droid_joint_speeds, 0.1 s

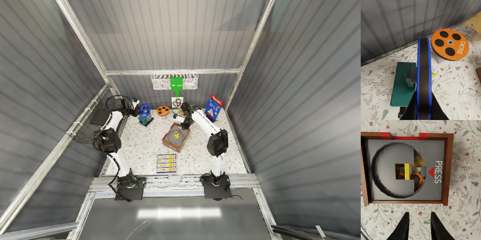R joints 27 111 109 -74 -9 -33, 359 -89 193, 12 26 -96, 88 -48 -2, 30. L joints 10 116 103 -36 35 26, 537 302 213, 64 -47 -61, -53 -84 9, 14. Camera -135 -67 901, 63 1 -78, -2 -100 -2

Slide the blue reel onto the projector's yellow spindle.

[0.00, 0.00, 0.00, 0.00, 0.00, 0.00, 0.68, 0.02, 0.05, 0.06, -0.03, 0.01, 0.02, 1.00]
